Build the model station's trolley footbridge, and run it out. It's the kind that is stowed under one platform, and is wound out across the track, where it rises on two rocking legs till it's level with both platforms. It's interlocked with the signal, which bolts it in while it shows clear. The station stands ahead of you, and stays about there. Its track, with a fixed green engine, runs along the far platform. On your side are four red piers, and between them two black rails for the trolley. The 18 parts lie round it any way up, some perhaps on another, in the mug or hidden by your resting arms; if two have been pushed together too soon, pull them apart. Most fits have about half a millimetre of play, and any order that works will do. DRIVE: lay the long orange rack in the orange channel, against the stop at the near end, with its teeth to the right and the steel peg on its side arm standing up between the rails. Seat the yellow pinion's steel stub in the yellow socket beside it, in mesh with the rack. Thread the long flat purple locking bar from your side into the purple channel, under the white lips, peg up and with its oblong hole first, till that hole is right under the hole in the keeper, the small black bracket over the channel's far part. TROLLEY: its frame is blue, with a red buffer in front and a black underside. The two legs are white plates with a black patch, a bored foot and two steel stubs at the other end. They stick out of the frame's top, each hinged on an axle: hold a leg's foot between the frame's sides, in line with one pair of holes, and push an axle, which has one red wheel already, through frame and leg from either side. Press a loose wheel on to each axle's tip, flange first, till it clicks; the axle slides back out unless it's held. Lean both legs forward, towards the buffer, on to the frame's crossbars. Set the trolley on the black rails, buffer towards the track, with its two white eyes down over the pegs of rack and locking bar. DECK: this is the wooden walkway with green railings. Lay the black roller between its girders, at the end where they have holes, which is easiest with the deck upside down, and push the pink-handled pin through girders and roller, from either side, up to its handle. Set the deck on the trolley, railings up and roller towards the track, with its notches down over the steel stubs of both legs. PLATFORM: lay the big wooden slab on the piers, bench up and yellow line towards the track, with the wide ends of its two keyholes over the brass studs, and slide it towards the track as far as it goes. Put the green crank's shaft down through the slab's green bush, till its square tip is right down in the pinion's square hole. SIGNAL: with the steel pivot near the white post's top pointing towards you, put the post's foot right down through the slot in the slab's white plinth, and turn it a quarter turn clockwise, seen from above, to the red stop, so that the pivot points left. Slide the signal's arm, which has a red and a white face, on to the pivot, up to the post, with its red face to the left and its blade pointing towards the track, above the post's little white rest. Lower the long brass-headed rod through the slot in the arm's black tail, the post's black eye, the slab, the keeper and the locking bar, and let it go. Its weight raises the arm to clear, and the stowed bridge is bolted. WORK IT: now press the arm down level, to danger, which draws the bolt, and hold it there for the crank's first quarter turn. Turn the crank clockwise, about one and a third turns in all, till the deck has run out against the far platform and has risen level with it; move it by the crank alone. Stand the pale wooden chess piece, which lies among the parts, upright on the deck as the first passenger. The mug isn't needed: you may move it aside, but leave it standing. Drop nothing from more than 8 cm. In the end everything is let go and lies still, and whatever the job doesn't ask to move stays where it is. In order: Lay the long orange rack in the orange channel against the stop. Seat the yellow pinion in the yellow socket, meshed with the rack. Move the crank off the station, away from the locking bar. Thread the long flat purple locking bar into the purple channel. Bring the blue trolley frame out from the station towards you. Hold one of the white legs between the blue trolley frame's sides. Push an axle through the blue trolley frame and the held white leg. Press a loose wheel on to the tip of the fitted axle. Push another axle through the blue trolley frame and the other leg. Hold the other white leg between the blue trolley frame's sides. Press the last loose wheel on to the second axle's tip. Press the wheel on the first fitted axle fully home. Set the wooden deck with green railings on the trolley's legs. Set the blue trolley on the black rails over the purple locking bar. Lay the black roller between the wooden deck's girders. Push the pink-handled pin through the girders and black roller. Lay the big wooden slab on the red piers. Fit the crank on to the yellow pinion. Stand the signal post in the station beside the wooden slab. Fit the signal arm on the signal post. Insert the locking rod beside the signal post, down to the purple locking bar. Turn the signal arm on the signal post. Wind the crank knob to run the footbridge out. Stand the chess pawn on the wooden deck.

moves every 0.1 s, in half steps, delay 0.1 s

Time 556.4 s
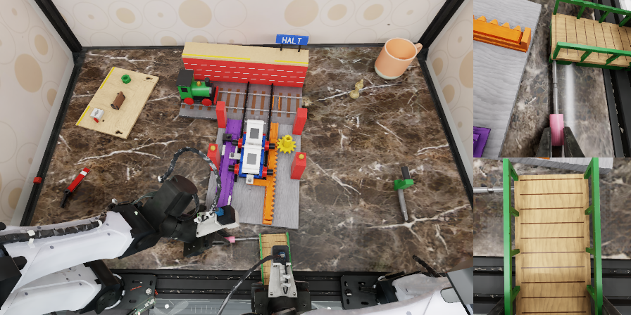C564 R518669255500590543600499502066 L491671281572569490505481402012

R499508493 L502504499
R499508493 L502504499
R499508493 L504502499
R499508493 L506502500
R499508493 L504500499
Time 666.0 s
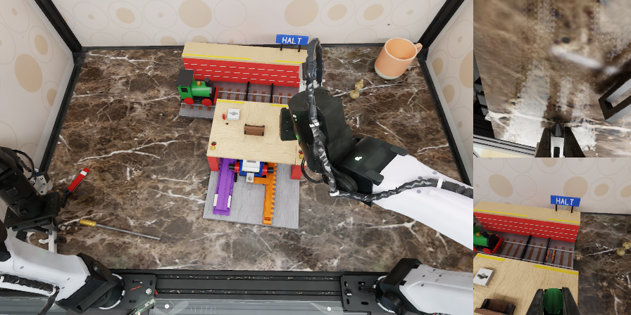C564 R530622343494547588600499507018 L382672287496595470594514530012

R499490498489496499490
R499492498493496501490
R500496500494498500490 L504502499
hold
R503498503
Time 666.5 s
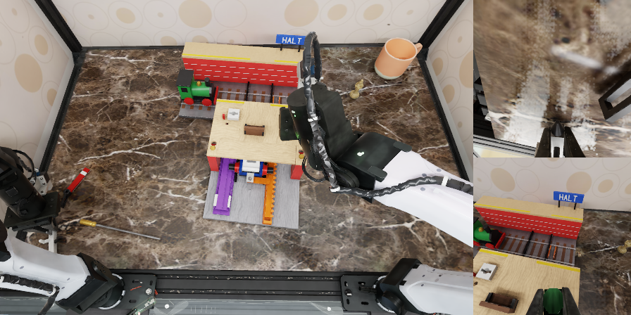C564 R529621342493550586600499509018 L382672287496595470594514530012

R501494504
R501494504
R501494504
R501494504
R501494504
R503494503
R503492503
R501492502
R501492502
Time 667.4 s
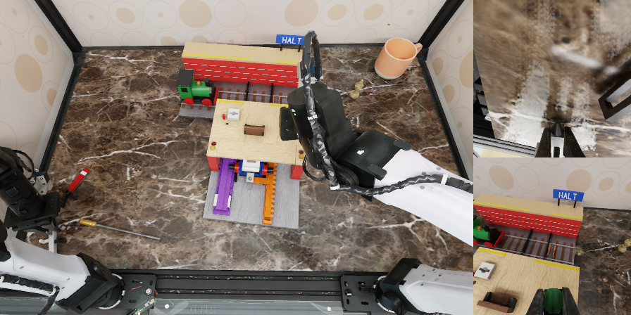C564 R529622343493551586600499509018 L382672287496595470594514530012

R500494500
R501492502
R501494502
R500494500
R500494500
R500494500
R500494500
R500494500
R500494500
R500494500
R500494500
R500496500
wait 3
R500500500
R501502502
R501504502
R501508502
R501512502
R501516502
R501520502
R501526502
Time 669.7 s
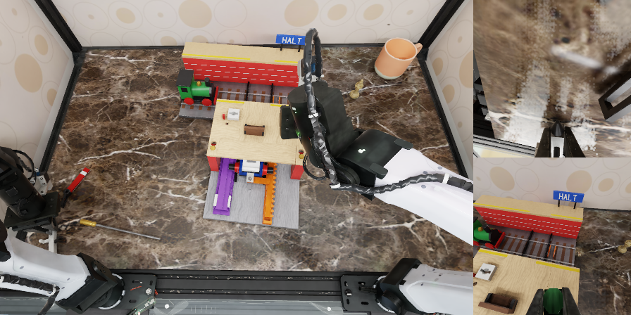C564 R529621343492551586600500509018 L382672287496595470594514530012

R503532500
R501536502
R501532502
R501532502
R500534500
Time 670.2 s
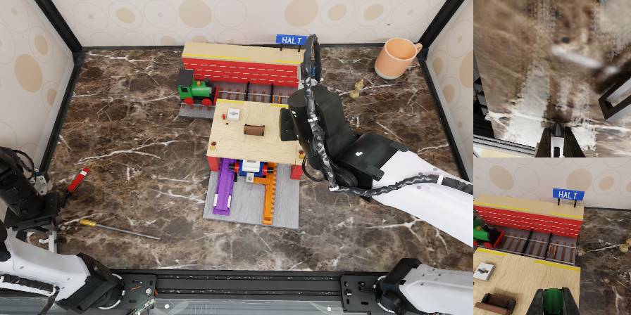C564 R530623343493550586600500509018 L382672287496595470594514530012

R500534500
R500536500
R500536500
R500532500
R500528500
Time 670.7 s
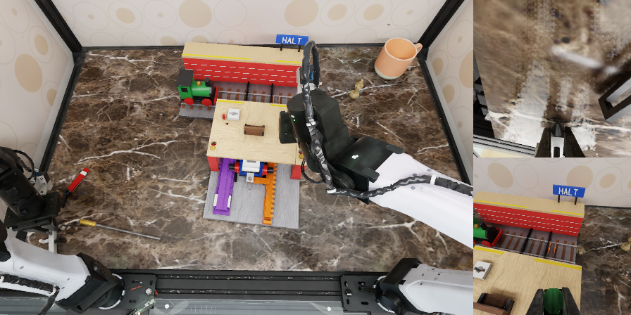C564 R530626343493550586600500509018 L382672287496595470594514530012

R500522500
R500520500
R502522499
R502522499
R502522499
R502522499
R502522499
R502522499
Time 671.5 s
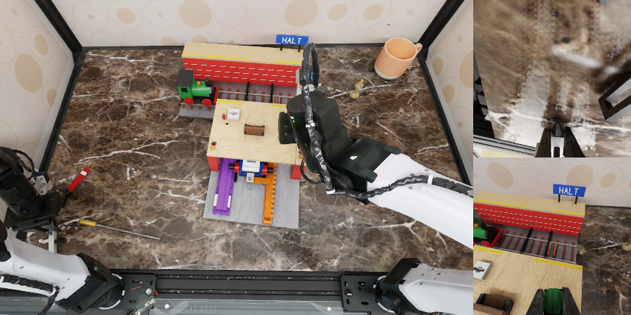C564 R529627343492550586600500509018 L382672287496595470594514530012

R502518499
R500510500
R500504500
hold
hold
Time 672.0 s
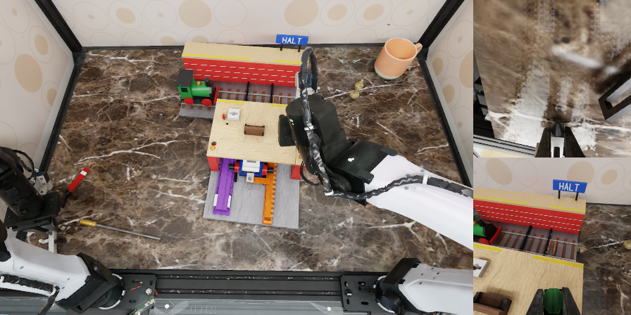C564 R530629343493551586600500509018 L382672287496595470594514530012

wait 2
R502508499
R502512499500500503490
R503516500
R503518500
R503518500
R503518500500502503490
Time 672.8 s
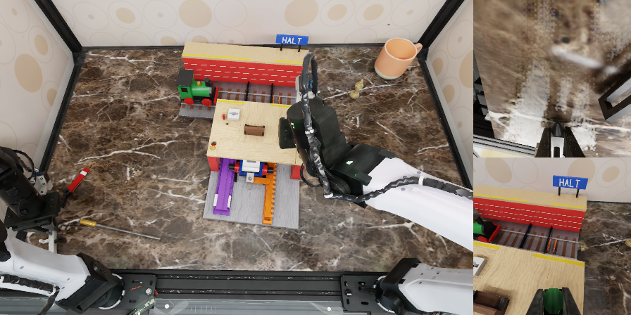C564 R530632343492551586600501509018 L382672287496595470594514530012

R501516502
R501516502
R501514502
R501512502
R501510502
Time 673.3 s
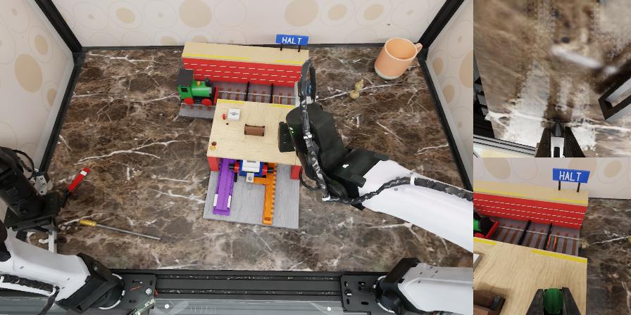C564 R530635343492551586600501509018 L382672287496595470594514530012

R501508502
R501510502
R501510502
R501510502
R500510500
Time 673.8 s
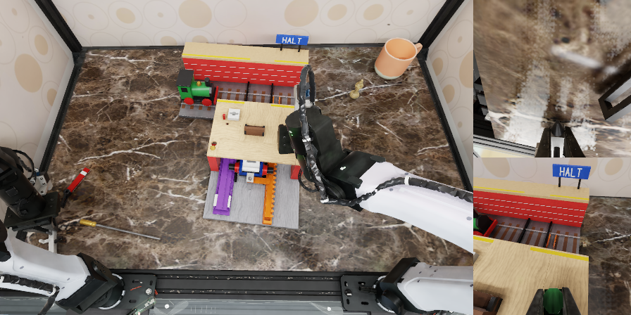C564 R530638343492551586600501509018 L382672287496595470594514530012

R500510500
R501512502
R500512500
R502512499
R500510500
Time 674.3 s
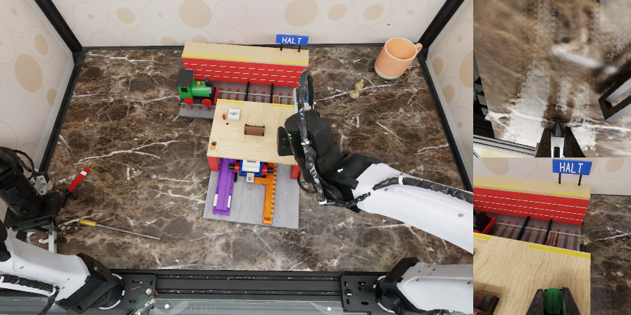C564 R530640343492551586600501509018 L382672287496595470594514530012

R501510502
R501506502
R502506499
R500500500500500500490
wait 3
R500500500500494500490
R500500500500488500490
R499500498500480500490
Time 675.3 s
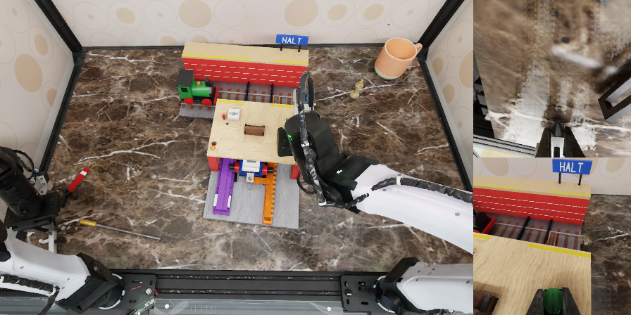C564 R530640343490550586599502510018 L382672287496595470594514530012

R497500500500476500490
R497500500500472500490
R497500500500470500490
R496500498502470499490
R496500498502470499490
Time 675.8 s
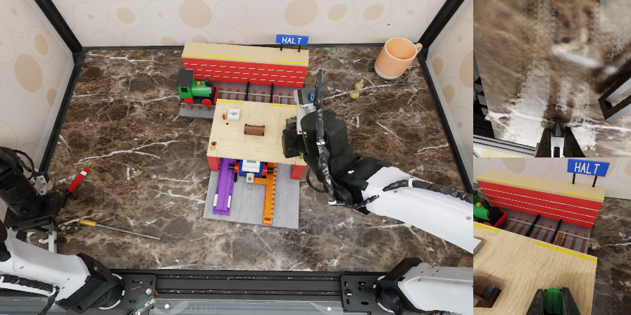C564 R530640343477550583597502526018 L382672287496595470594514530012

R496500498500470497490
R496500498500470500490
R496502498500472500490
R496500498500474500490
R496500498500476500490
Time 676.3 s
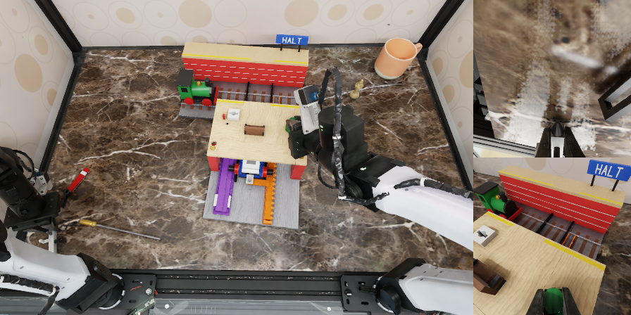C564 R530640343463550578591502541018 L382672287496595470594514530012

R496500498500478500490
R496500498500480500490
R496500498500482500490
R496500498500486500490
R496500498500492500490
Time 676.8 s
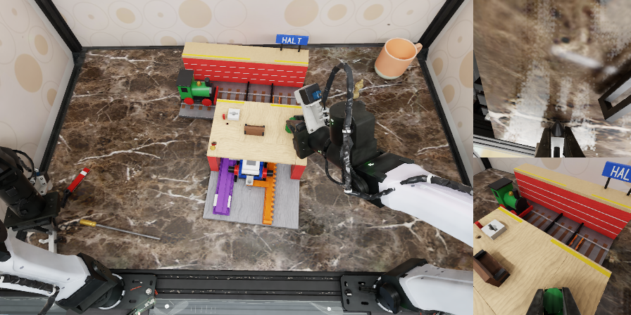C564 R530640343455550574586502551018 L382672287496595470594514530012

R496500498
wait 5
L504492499
L506482498
L510462499
L514442501
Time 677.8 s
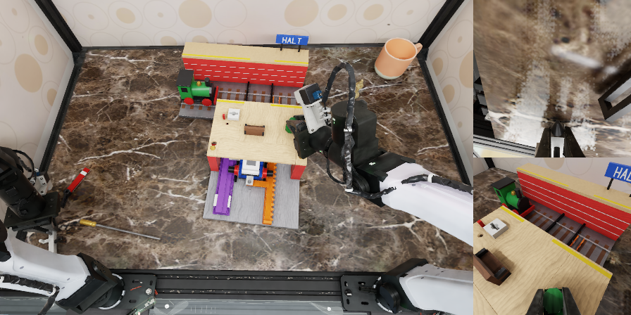C564 R530640343454550573585502552018 L382672287496595469595513530012

L510434523507506508490
L504434547512510516490
L505450570516516521490
L501462581519518525490
L498470574518514524490
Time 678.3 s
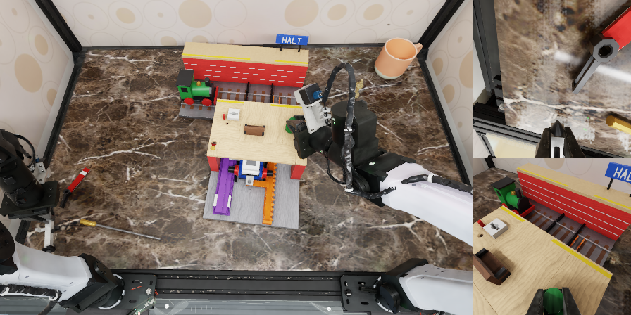C564 R530640343454550573585502552018 L384664295487596475596519522012

L496468583524512527490
L495462595529512528490
L495462595531514526490
L503458598534514526490
L507454600535512525490
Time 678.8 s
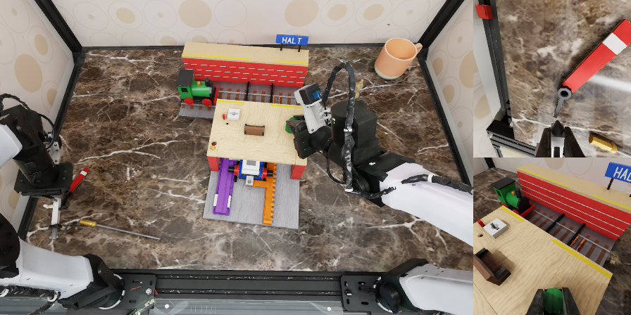C564 R530640343454550573585502552018 L386662309474596487595528513012

L511452601535512525490
L515446603539512524490
L520444602541512523490
L527442601541512520490
L531436603543512519490
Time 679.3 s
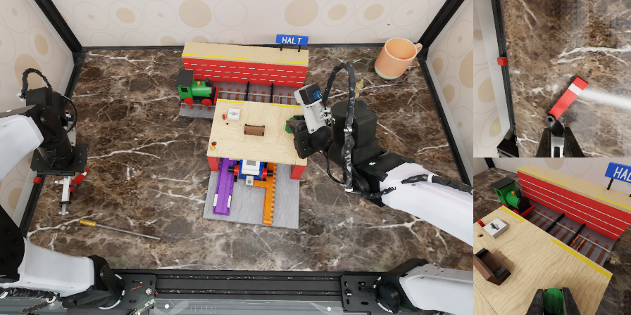C564 R530640343454550573585502552018 L392659323463593504593537507012

L537432603546510516490
L540430601546510516490
L527438577539506511490
L531434576540506510490
L538428578542506509490
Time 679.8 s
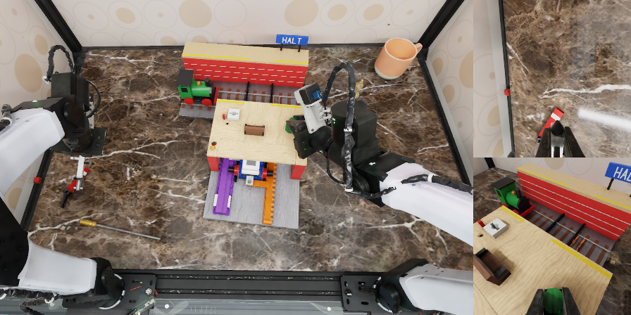C564 R530640343454550573585502552018 L400654335459589521591541505012

L552422587545510509490
L541428575541506507490
L543428571542506506490
L547428570544506505490
L564422577547508502490
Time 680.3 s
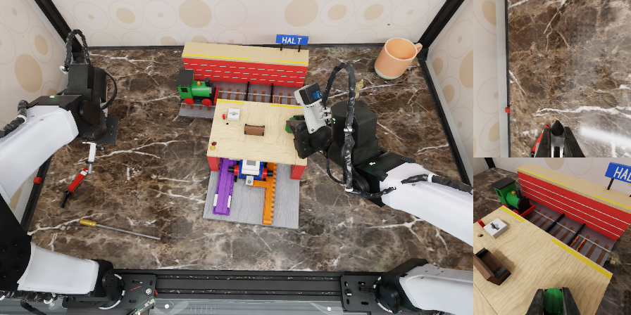C564 R530640343454550573585502552018 L409649345458583536590544503012

L549426566543506500490
L552424563544504499490
L558422564546506498490
L575418568550508496490
L561424558544506496490
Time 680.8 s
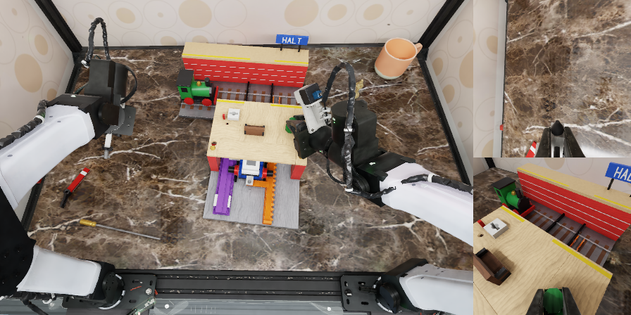C564 R530640343454550573585502552018 L421645353461577551590544503012

L560424554544506493490
L566422551546506492490
L581418554547508491490
L565426544542506490490
L565426539540504489490
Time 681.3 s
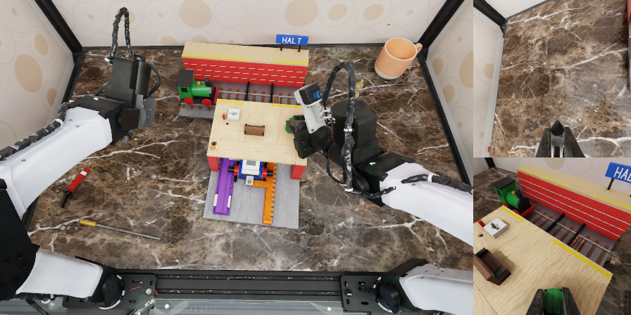C564 R530640343454550573585502552018 L435640358468569565591541502012

L568424536544504486490
L584420536545508485490
L570428532539506484490
L568428526538506483490
L571426521540504482490
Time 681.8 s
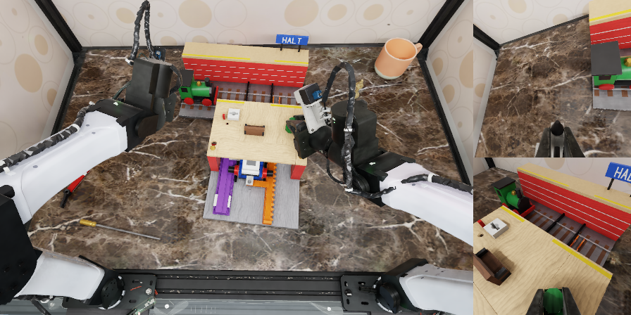C564 R530640343454550573585502552018 L446635362475560576593537502012

L588422519541508480490
L571430518535506483490
L567430513535506480490
L570428511537504479490
L586424505539508474490
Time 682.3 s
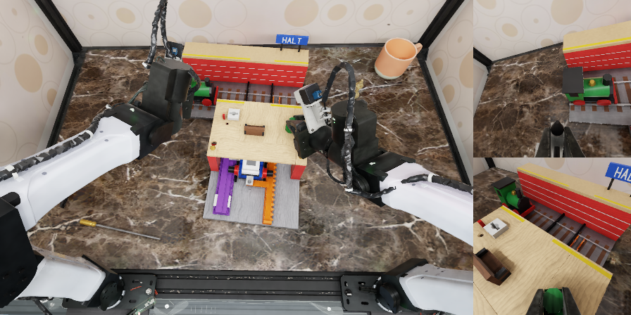C564 R530640343454550573585502552018 L459629362483551584595531501012

L572432504534506478490
L567434500533506477490
L568432496533506474490
L584428490533508471490
L569432494529506475490
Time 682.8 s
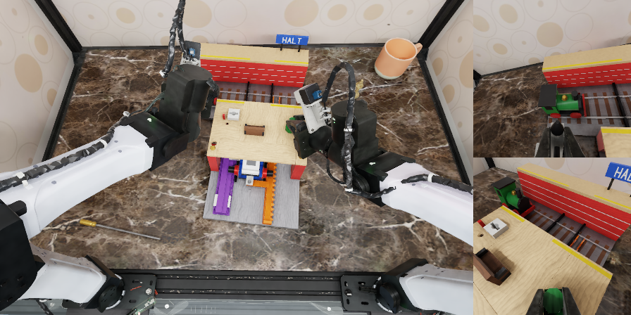C564 R530640343454550573585502552018 L474623360494541591597522497012

L564432492529506472490
L559434491529504472490
L562434489528506471490
L562438486525508473490
L546448492522504476490
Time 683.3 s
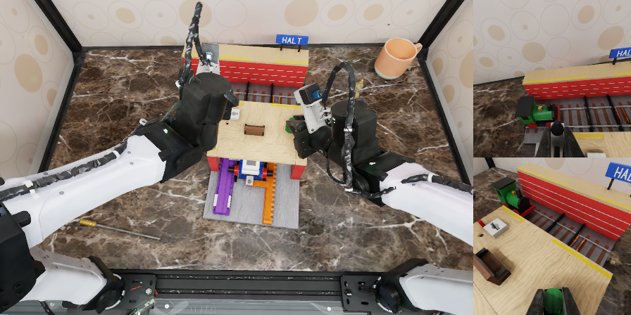C564 R530640343454550573585502552018 L485617357503532595599513492012

L536456493519502479490
L534462494517502480490
L533466492517502480490
L530468492516502481490
L529468494516502481490
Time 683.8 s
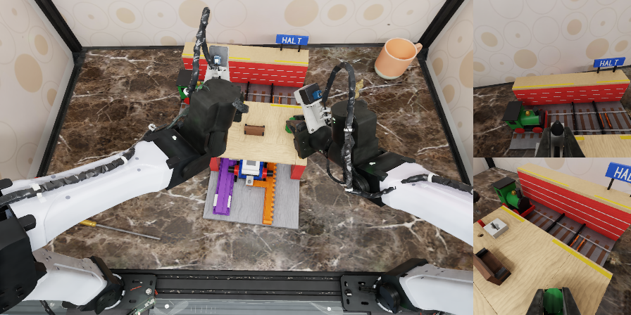C564 R530640343454550573585502552018 L490616355506528596599509491012

L523468496514502483490
L518474500512502484490
L514480501512502487490
L514480501512502487490
L514476501511502488490
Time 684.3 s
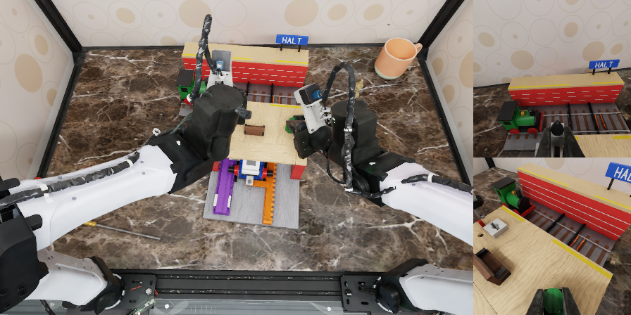C564 R530640343454550573585502552018 L491617354507527596599507491012

L514470501511502488490
L514466501511502488490
L514466501511502488490
L514468501511502488490
L514468501511502488490
L514468501511502488490
L514468501511502488490
L514468501511502488490
L513472499509500489490
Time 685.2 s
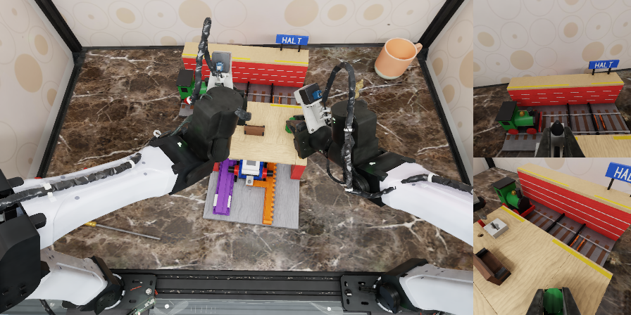C564 R530640343454550573585502552018 L492617354508525596599506491012

L510474499508500491490
L510476499508500491490
L508476501508500491490
L508476501508500491490
L508476501506502492490
L508476501506502492490
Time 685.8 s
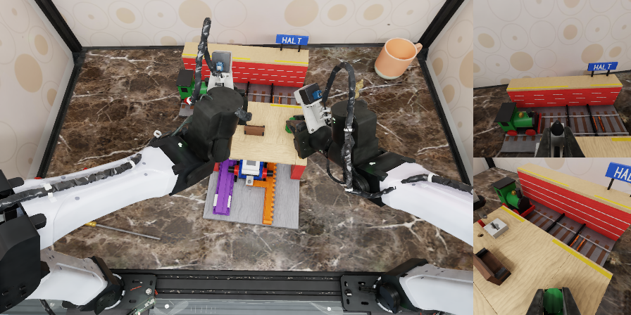C564 R530640343454550573585502552018 L492616354508524597599505491012

L508480501506502492490
L508480501506502492490
L508480501506502492490
L508482501505502493490
L507484499505502493490
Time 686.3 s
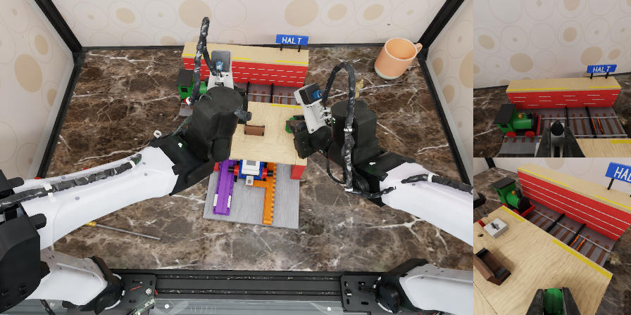C564 R530640343454550573585502552018 L492615354508523597599504491012

L507484499503502495490
L507484499503502495490
L507484499503502495490
L507484499503502495490
L510486496505500493490
L513490494508498493490
L515492493508494493490
L513498494508492493490
L507504496505492496490
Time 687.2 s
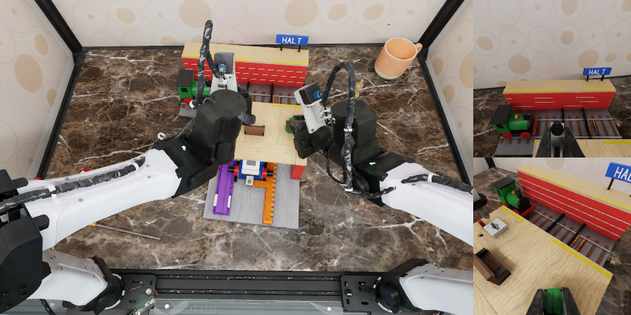C564 R530640343454550573585502552018 L495615353508521597600502491012

L502506499505494496490
L498506501505494496490
L498510501505496496490
L500512500
L500510500
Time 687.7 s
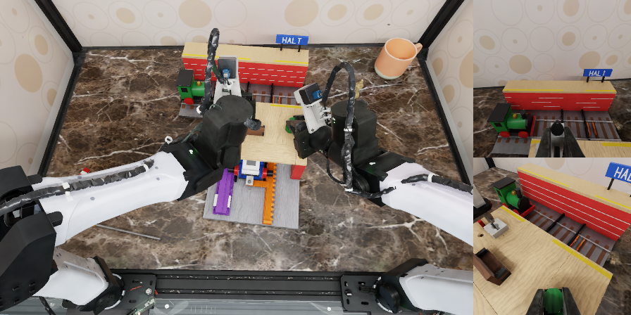C564 R530640343454550573585502552018 L495617353506519598600501494012

hold
hold
hold
hold
L499504498
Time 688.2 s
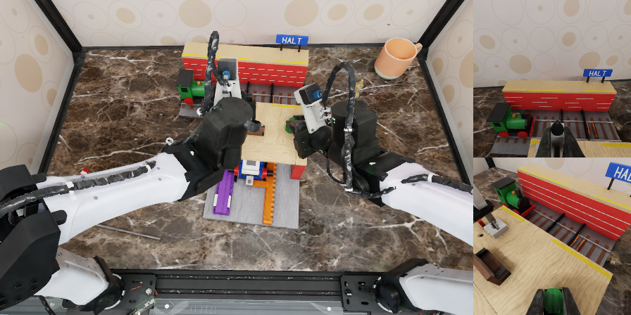C564 R530640343454550573585502552018 L495617353506519598600500494012

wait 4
L498502501498500501490
L497502503
L494504502
L494506502
L494508502
L495508504
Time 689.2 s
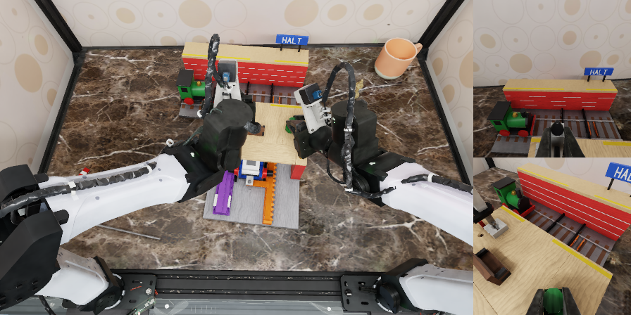C564 R530640343454550573585502552018 L495618352505519598600501494012

L497508503
L498508504
L498508504
L498506504
L498504504
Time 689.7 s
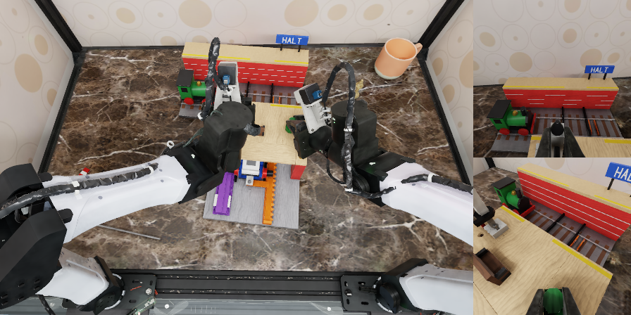C564 R530640343454550573585502552018 L495619352505519598600501494012

L498502504
L498502504
L498502504
L497502503
L497500503
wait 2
L497500503
L495500504
L498502504
L498504504
L498506504
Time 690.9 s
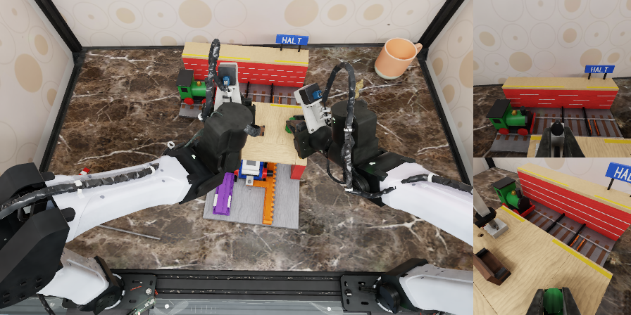C564 R530640343454550573585502552018 L495620352506519598600501494012

L498510504
L500512503
L500514503
L500516503
L500520503
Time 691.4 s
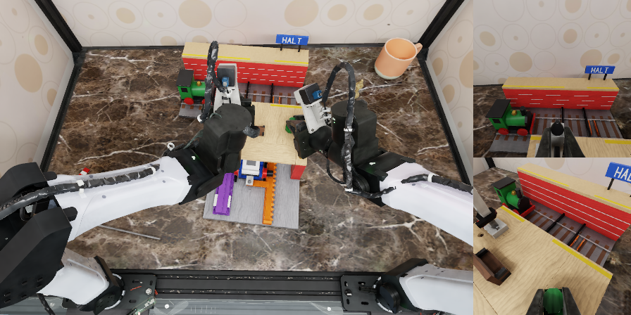C564 R530640343454550573585502552018 L495620353505518598600500495012

L501522504
L501520504
L500518503
L500518503
L500516503
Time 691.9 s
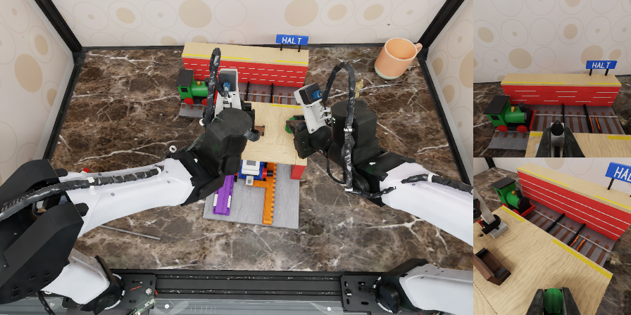C564 R530640343454550573585502552018 L495624353505519598600501494012

L501516504
L501512504
L500510503
L500508503
L500508503
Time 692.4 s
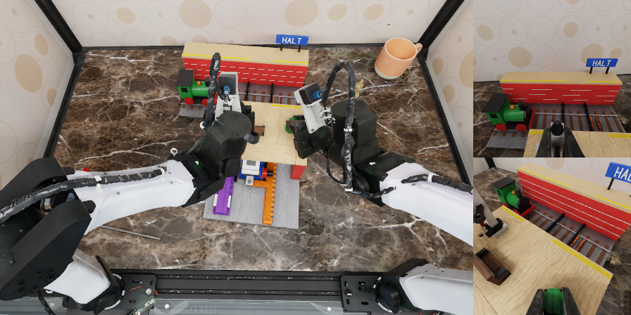C564 R530640343454550573585502552018 L495626353505518598600500494012

L500508503
L500508503
L503508503
L500508503
L500508503
L500508503
L500508503
L500508503
L500508503
L500506503
L500506503
L501506502
